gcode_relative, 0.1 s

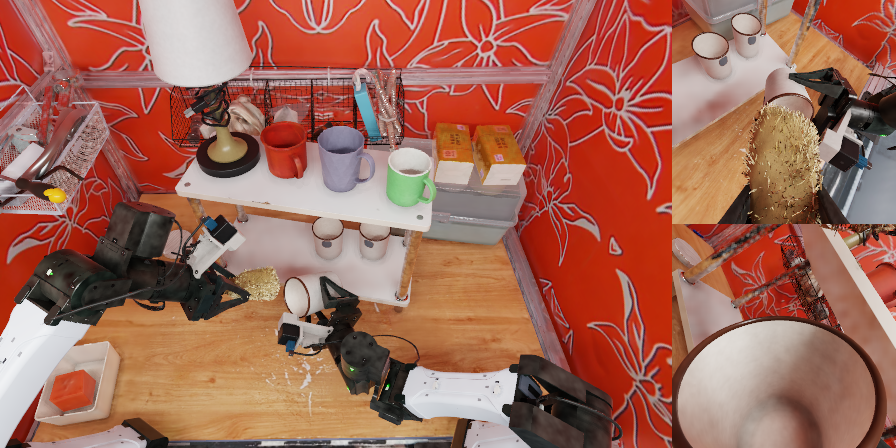R 252 -18 219, 90 44 -2, 22 -41 89, 73. L 204 109 329, 29 -67 -68, -79 -57 22, 39. Camera -126 -55 882, 64 0 -76, -1 -100 -1

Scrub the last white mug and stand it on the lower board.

T1 G91 G1 X-0.5 Y0.7 Z-0.3 A0.1 B0.2 C0.2 S62.8
T2 G91 G1 X0.0 Y0.0 Z0.0 A0.0 B0.0 C0.0 S29.4
